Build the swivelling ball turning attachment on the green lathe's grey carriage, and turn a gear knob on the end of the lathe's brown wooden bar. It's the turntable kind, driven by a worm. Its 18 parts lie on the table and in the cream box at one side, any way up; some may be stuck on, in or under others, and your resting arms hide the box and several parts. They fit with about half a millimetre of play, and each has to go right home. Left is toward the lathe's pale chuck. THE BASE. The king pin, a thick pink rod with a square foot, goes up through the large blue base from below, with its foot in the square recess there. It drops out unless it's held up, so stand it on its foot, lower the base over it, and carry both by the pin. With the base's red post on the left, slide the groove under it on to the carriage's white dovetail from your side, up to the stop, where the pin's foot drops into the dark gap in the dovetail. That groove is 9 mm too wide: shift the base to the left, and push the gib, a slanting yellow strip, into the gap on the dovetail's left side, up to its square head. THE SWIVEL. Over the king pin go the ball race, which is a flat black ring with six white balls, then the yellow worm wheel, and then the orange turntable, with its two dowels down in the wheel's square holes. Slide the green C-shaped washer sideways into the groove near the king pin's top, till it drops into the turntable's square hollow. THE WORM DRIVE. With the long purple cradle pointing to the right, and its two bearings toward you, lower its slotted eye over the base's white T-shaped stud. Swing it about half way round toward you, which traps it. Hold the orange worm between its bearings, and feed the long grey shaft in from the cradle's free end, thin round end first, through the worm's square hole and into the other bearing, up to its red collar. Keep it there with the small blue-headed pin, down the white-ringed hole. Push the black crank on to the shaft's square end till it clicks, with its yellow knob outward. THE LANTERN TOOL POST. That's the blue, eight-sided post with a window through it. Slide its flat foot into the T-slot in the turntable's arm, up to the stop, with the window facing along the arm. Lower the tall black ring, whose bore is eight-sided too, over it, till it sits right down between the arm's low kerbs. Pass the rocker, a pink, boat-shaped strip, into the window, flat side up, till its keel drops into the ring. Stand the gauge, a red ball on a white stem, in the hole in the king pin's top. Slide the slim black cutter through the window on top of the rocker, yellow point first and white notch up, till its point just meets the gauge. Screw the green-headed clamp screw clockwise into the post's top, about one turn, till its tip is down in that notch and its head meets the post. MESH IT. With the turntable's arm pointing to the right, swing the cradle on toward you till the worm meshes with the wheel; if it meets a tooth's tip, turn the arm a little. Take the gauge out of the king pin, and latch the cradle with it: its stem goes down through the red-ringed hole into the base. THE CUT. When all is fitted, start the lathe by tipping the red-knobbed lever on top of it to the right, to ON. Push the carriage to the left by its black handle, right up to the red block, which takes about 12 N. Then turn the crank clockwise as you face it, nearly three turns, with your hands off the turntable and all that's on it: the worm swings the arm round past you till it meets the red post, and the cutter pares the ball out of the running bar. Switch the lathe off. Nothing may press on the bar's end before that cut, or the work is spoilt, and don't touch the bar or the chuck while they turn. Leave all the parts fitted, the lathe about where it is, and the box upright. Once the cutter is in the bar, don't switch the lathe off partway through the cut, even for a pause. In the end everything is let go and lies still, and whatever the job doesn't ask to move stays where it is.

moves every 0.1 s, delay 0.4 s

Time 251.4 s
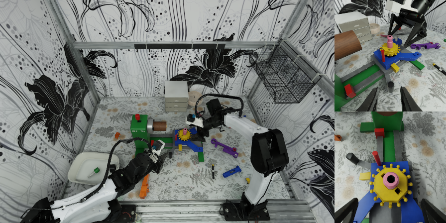C550 R532690372431572505506500600094 L496680337560535572577501436031

R551490494500515478500
R568492490500520471500
R579503485499523465460
R584517479496524462460
R584527476494524461479
R583529475494523461500
R573529478496519465500
R565527481498516469500
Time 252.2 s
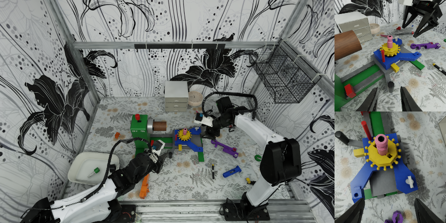C550 R550686370452586518524493597065 L496680337560535572577501436031

R551524486499512475500
R541521492500509479500
R527510499502506486500
R518502503503503490500
R512497504503502494500
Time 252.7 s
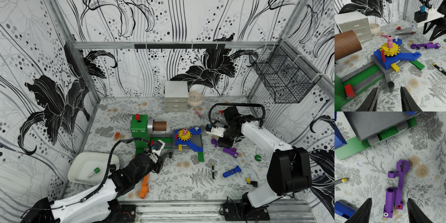C550 R575698359494598517542488590054 L496680337560535572577501436031

R509497503503502495500
R508497502502501496500
R507497501501501496500
R506497500501501497500
R504498500
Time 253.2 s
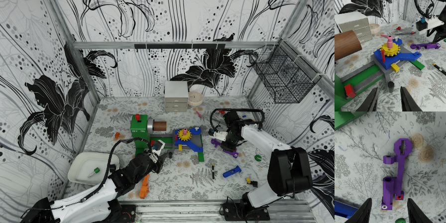C550 R581702358506598516545483588054 L496680337560535572577501436031

R502498500
hold
hold
hold
hold
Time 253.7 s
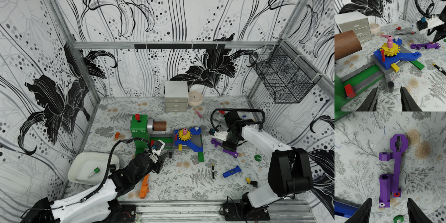C550 R583702358509598518545480587054 L496680337560535572577501436031

R501513501
R502523503
R502524503
R502526506498499500500
R501525508
R502525507
R501524504
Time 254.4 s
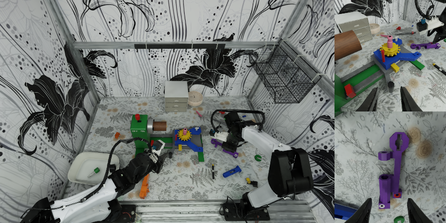C550 R584703358510598518546479586054 L496680337560535572577501436031

R500518504
R499516505
R500515504
R500517503
R500518502
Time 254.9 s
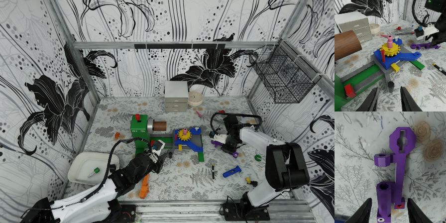C550 R585711359510598517547480586054 L496680337560535572577501436031

R500518502
R500515501
R500511500
R499509500
R499509500
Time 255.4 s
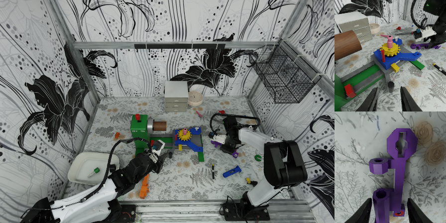C550 R585714360510598518547479586054 L496680337560535572577501436031

R499509499498498501500
R499509499497498501500
R499508498
R498505499
R498501500
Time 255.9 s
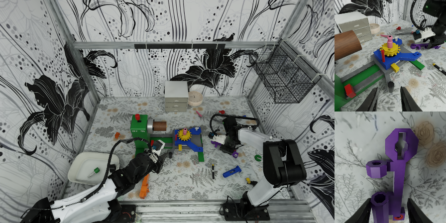C550 R585715361510598519547479586054 L496680337560535572577501436031

hold
hold
hold
hold
hold
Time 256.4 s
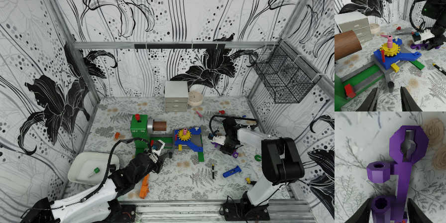C550 R585717361510598516545481587054 L496680337560535572577501436031

R500500500500500500474
R500500500500500499474
R500500500500500499486
R500499500500500500487
R500500500500501499487
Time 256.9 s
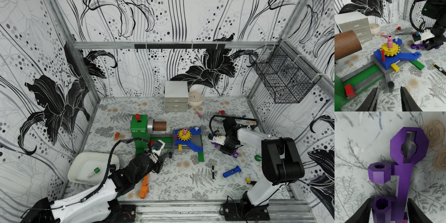C550 R585718361509598516545482587048 L496680337560535572577501436031

R500495500
R500490500
R500475500
R500460502
R500463503
R501471502503500500490
R501484497
R500490497
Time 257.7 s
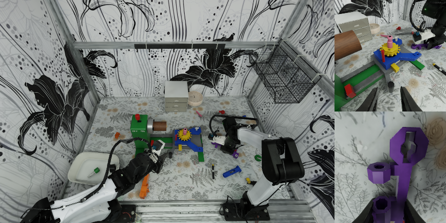C550 R585716360509599514545484588042 L496680337560535572577501436031

R500490499
R500490502503500500490
R500490503503500500490
R500492503503500500490
R500495503
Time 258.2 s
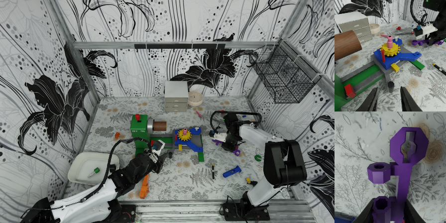C550 R585710360509599514545484588042 L496680337560535572577501436031

R500498502
hold
hold
hold
R492486510499496500490
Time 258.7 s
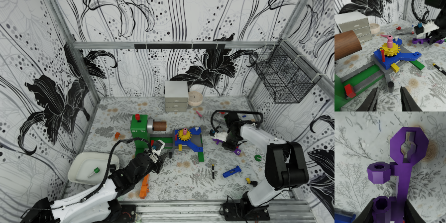C550 R585708360509598516545482587042 L496680337560535572577501436031

R485472519497491500490
R473456528495483500490
R464455527489477500490
R461469515484474500490
R462483506481474500490
R469500496480478499490
R474509493481481499490
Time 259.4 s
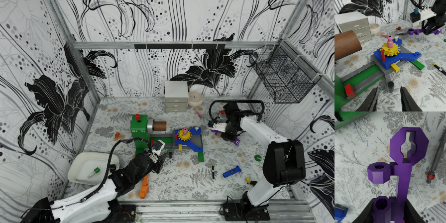C550 R581694371507597522538477590042 L496680337560535572577501436031

R480514492483485499490
R483514493486487500490
R486518494488489500490
R486521495490490501490
R489526495491493501490
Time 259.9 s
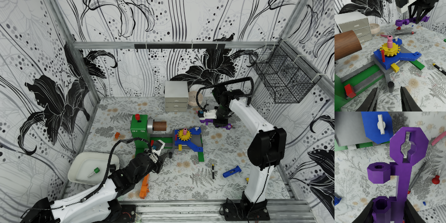C550 R567682381503599514512486598042 L496680337560535572577501436031

R491529495492495501490
R493526495493497501490
R494524495494497501490
R494520496494498501490
R494519496494498501490
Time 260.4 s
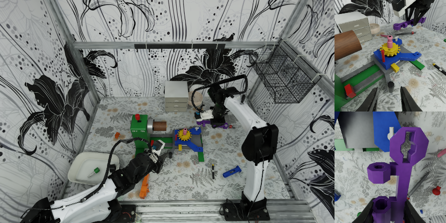C550 R564684382502600507502493600042 L496680337560535572577501436031

R494518496494498501490
R494518496495498501490
R495516496495498500490
R496511496496499500490
R498504498
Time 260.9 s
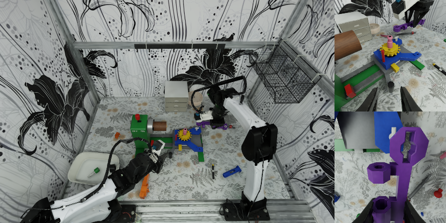C550 R564686382502600507501493600042 L496680337560535572577501436031

hold
R501498499
R501498499
R501498499
R501498499
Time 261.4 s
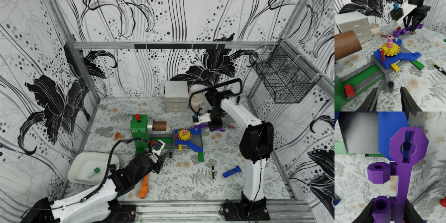C550 R562691381501600502500498600042 L496680337560535572577501436031

R501498499
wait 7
R500498501
R500499501
R500499501
R500502501
R500504500
R499506500
R499506499
R499504500
R499502500
hold
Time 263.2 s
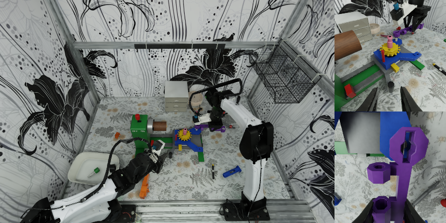C550 R562691380502600501500499600042 L496680337560535572577501436031

hold
hold
hold
R499498501
R499497501
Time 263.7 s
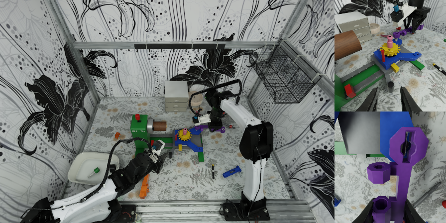C550 R562692380502600500500500600042 L496680337560535572577501436031

R499497500
R499497499
R500498499
hold
hold
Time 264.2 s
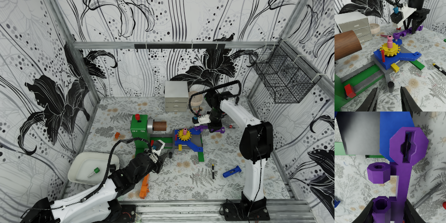C550 R562693380502600501500499600042 L496680337560535572577501436031

hold
hold
hold
R502501500
R502501500
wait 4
R501502501
R501503501
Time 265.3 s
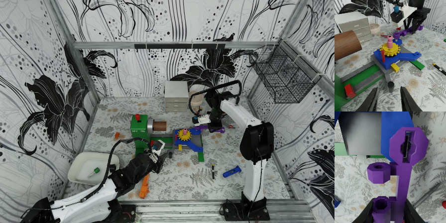C550 R562693380501600501500499600042 L496680337560535572577501436031

R500505500
R500506501
R500506501
R500507500
R499508500
R499508500
R499508500
R499508501
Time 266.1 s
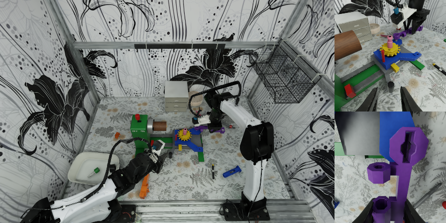C550 R562694380502600502500498600042 L496680337560535572577501436031

R499509501
R499509501
R499507501
R499505501
R499503501
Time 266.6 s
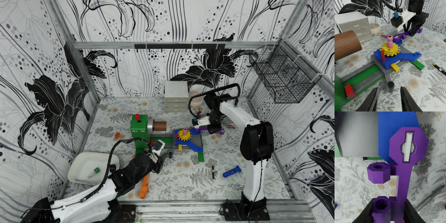C550 R562697380502600502500498600042 L496680337560535572577501436031

R499503500
R499503500
R499503500
R499503500
R499502500
R499502500
R499502500
R499502500
R499502500
R499502500
R499502500
R499502500
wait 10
R498501496500505500490
R497500493500511500490
R497500490500517500490
R497500488500520500490
R495500487500522499490
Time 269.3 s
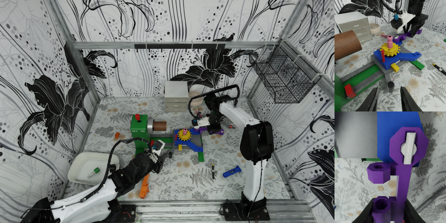C550 R562698380502600502500498600042 L496680337560535572577501436031

R495500487500522499490
R494500488500523499490
R493500487500523499490
R492500488500524499490
R492500488500524499490
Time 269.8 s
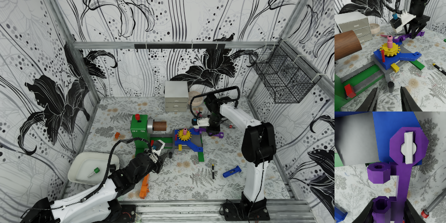C550 R561698377500600501514499599042 L496680337560535572577501436031

R492500489500523499490
R492500490501521499490
R493501492501518498490
R493501493501517498490
R493501493501517498490
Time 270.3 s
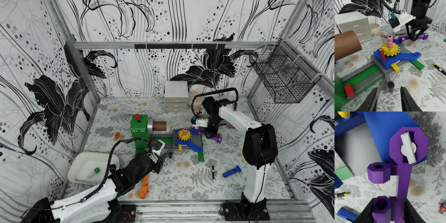C550 R559698372501600500540500591042 L496680337560535572577501436031

R493501494501516499490
R495501496501511499490
R497501498501507498490
R499501499501505498490
R499501500501503498490
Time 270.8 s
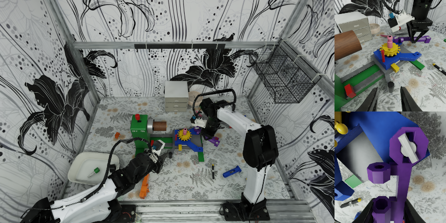C550 R556698369501600499558500582042 L496680337560535572577501436031

R500501500501503498490
R500501500502502498490
R500501500502502498514
R500501500502502498511
R500500500502502498508
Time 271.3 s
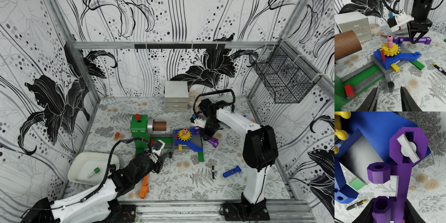C550 R555698368501600499563500578042 L496680337560535572577501436031

R501497502
R503496502
R504496501
R503488501
R502479500
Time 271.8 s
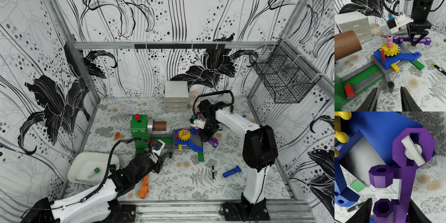C550 R554699368501600499563500577053 L496680337560535572577501436031

R500471501
R500465500
R501473497
R502483495
R502490494
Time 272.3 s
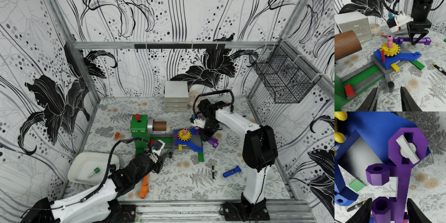C550 R555698369503600501564498577053 L496680337560535572577501436031

R501491496
R500491498
R500491499
R500491500
R500493500
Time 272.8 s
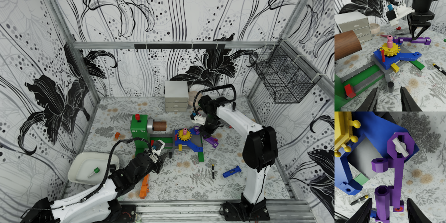C550 R555692369503600501564498577053 L496680337560535572577501436031

R500494500
R500496500
R500498500
hold
hold
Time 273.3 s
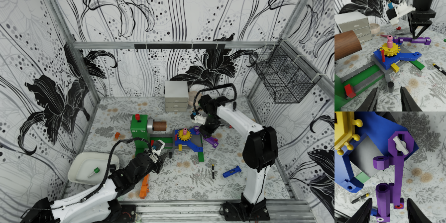C550 R555691369503600500564498577053 L496680337560535572577501436031

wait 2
R512495511500499502500
R524490522501498503500
R540493539502496506500
R554504549501495507500
R559524550498492508481
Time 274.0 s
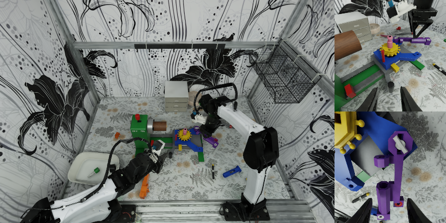C550 R555690369503600501564497576053 L496680337560535572577501436031

R558538548497489508481
R555544544499487509489
R553545543502486509500
R545547539504487508500
R538549536505488508500
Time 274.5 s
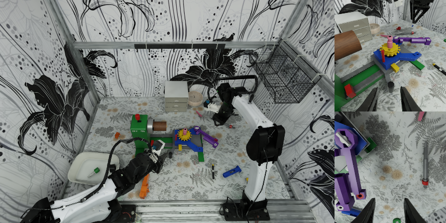C550 R574685385496600509564496577040 L496680337560535572577501436031

R525548529504490507500
R518544524504491506500
R509532517503494505500
R504522511502496504500
R501517507500498504500
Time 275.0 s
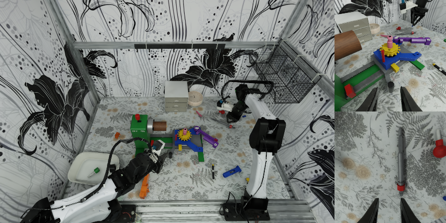C550 R595699399489599510556498583034 L496680337560535572577501436031

R500517504499499504500
R500518503498499504500
R500518502498499504500
R501517501497500503500
R502510500
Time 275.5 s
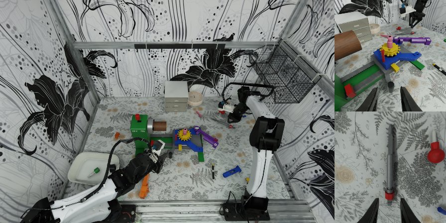C550 R598704403486598514552495586034 L496680337560535572577501436031

R501503500
R500498501
R499497500
R500498500
hold
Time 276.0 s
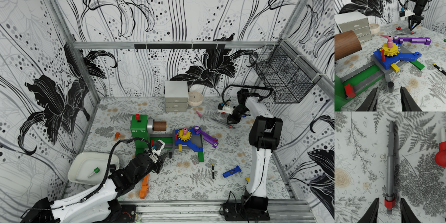C550 R599710404483598511551499586034 L496680337560535572577501436031

hold
hold
hold
hold
R499508499
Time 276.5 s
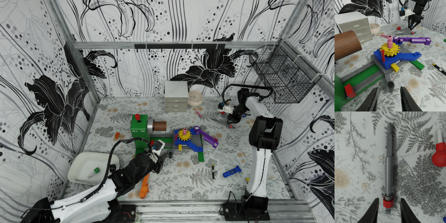C550 R599709404483598512551498586034 L496680337560535572577501436031

R498515499
R498519498
R497521497
R497515499
R497513501
R497513501
R497515500
R497517499
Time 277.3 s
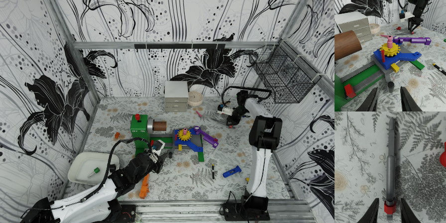C550 R599712404483598511551499586034 L496680337560535572577501436031

R496518499
R496516498
R496514497
R496511497
R496509496
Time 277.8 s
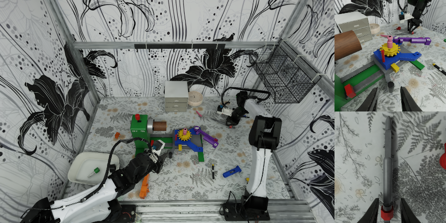C550 R599715405483598513551498586034 L496680337560535572577501436031

R496509496
R496509496
R496507497
R497505498
R498503499
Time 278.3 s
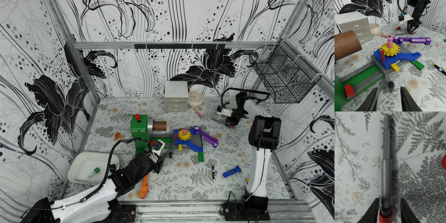C550 R599716405483598513551497586034 L496680337560535572577501436031

hold
hold
hold
R501500500500500500467
R501500500500500500467
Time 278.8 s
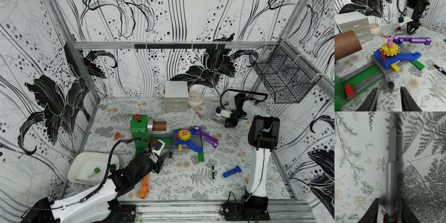C550 R597718404483598511551499586034 L496680337560535572577501436031

R501500500500500500488
R501500499500500500488
R501500499500500500488
R501495499
R501490499
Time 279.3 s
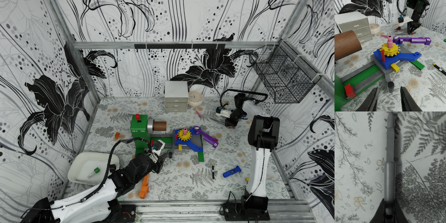C550 R597719404483598512551499586013 L496680337560535572577501436031

R501475499
R501460501
R501462502
R501472501
R500486495
R500489495
R501489499
R501489501
R501489502
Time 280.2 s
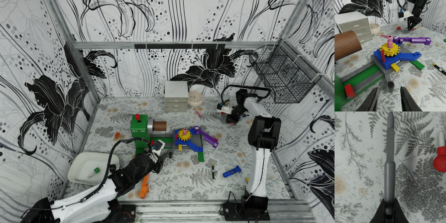C550 R598711405483598512551499586013 L496680337560535572577501436031

R501490503503500500490
R501491503503500500490
R501491503503500500490
R500491503
R500492503
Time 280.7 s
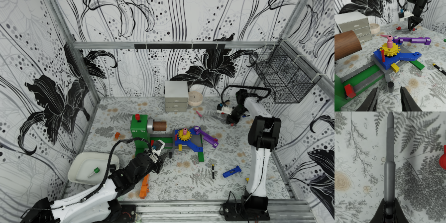C550 R597711404483598509551501586013 L496680337560535572577501436031

R500494503
R500498502
hold
hold
hold
hold
